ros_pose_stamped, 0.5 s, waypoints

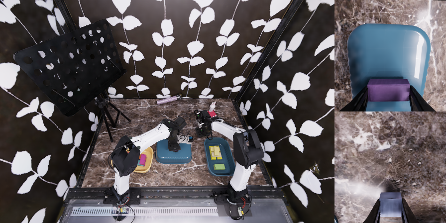R 377 -187 29, 21 3 -98, 23 -97 2, 29. L 260 3 94, 1 -22 -98, -100 -1 -1, 62. Camera -101 71 899, 62 -2 -78, -1 -100 2
right_pose: {position: {x: 0.3775, y: -0.1866, z: 0.0291}, orientation: {x: -0.987, y: -0.115, z: -0.109, w: 0.004}}
right_gripper: {position: 0.0291}
left_pose: {position: {x: 0.2602, y: 0.0033, z: 0.0944}, orientation: {x: 0.705, y: -0.701, z: 0.082, w: 0.073}}
left_gripper: {position: 0.0616}

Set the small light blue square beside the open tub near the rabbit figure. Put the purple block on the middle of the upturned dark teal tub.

right_pose: {position: {x: 0.3783, y: -0.1790, z: 0.0274}, orientation: {x: -0.986, y: -0.127, z: -0.110, w: 0.014}}
right_gripper: {position: 0.0193}
left_pose: {position: {x: 0.2604, y: 0.0033, z: 0.0939}, orientation: {x: 0.705, y: -0.701, z: 0.082, w: 0.073}}
left_gripper: {position: 0.0512}
